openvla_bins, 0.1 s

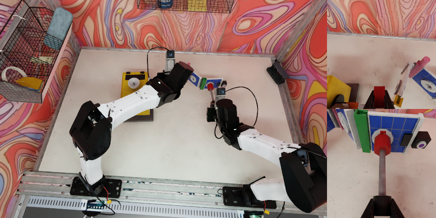R 225 -20 874, -4 -48 87, 100 -8 1, 19. L 25 -154 830, -3 -52 85, 100 -4 1, 11. Camera 853, 0 -48 -88

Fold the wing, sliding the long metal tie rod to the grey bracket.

128 132 126 127 126 125 0 128 131 127 128 128 128 0
